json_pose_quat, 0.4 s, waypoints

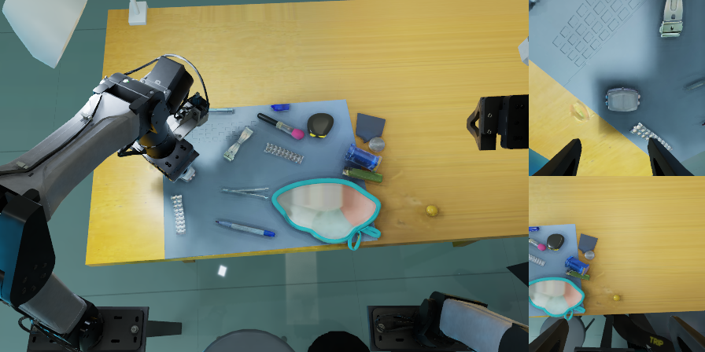R 276 -350 296, 46 3 -89, 3 -100 -1, 92. L 302 167 73, 3 -3 -100, -62 -79 0, 63. Camera 2 0 839, 33 -1 -94, 0 -100 1
{"right": {"position": [0.276, -0.350, 0.296], "rotation": [0.010, -0.972, -0.014, -0.236], "gripper": 0.092}, "left": {"position": [0.302, 0.167, 0.073], "rotation": [0.008, 0.945, -0.327, 0.017], "gripper": 0.063}}

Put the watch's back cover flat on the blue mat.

{"left": {"position": [0.304, 0.157, 0.069], "rotation": [-0.001, 0.938, -0.347, -0.007]}}
